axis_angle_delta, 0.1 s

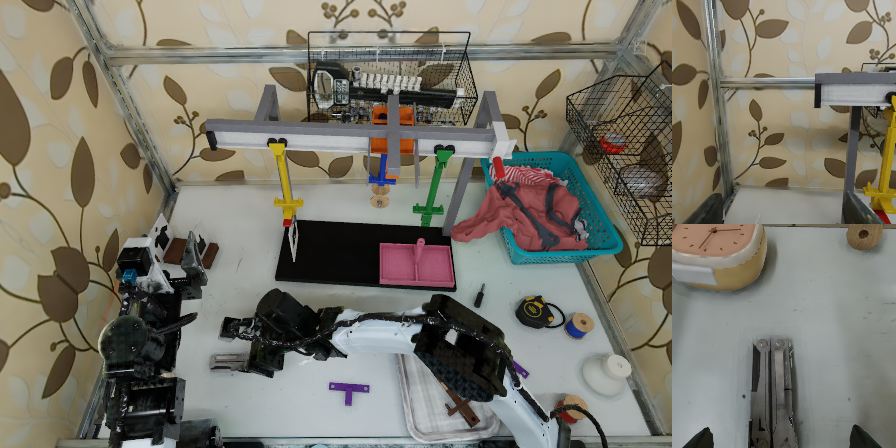R 202 258 62, 4 78 -62, 100 -3 3, 75. L 257 325 379, 98 8 20, 8 -100 -2, 68. Camera -115 49 881, 62 2 -78, 0 -100 -2

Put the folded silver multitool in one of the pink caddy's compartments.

right position: -0.9 0.4 -1.3; rotation: -0.56 0.51 0.65 2.5; gripper: 7.6
left rotation: -0.06 0.89 -0.45 0.1; gripper: 6.8
